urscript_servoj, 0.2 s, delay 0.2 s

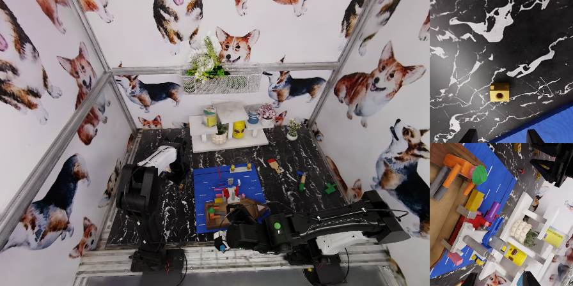R joints 90 78 58 -38 47 -56, 115 13 195, 72 38 -58, 37 50 78, 33. L joints -12 105 74 -59 0 -71, 324 238 69, 1 1 -100, 87 -50 0, 40. Camera -145 74 863, 66 -1 -75, -3 -100 -2
servoj([1.5773, 1.3685, 1.0061, -0.6694, 0.8235, -0.9720]) # right
rq_move(162) # right
servoj([-0.2034, 1.8241, 1.2971, -1.0258, -0.0052, -1.2447]) # left
rq_move(141) # left

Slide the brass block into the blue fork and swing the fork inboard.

rq_move(160) # right
servoj([-0.1999, 1.8299, 1.3002, -1.0283, 0.0020, -0.9252]) # left
rq_move(159) # left
